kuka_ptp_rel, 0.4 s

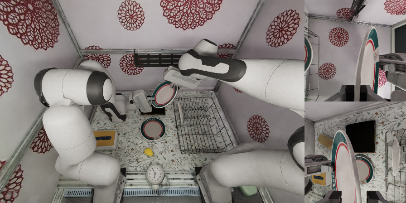R joints 23 -23 -1 -139 26 122 54, 398 -91 387, 0 41 -91, -1 -91 -41, 30. L joints -13 14 6 -145 -103 78 114, 399 36 275, 0 -97 26, 0 26 97, 4. Camera -136 47 897, 64 0 -76, -2 -100 -1

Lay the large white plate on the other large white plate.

R: PTP_REL {A1 -2.00, A2 -0.23, A3 1.20, A4 3.16, A5 -7.82, A6 -4.59, A7 4.10}
R: GRIP(30.4)
L: PTP_REL {A1 1.36, A2 2.77, A3 1.33, A4 0.52, A5 2.79, A6 -1.61, A7 2.03}
L: GRIP(0.0)
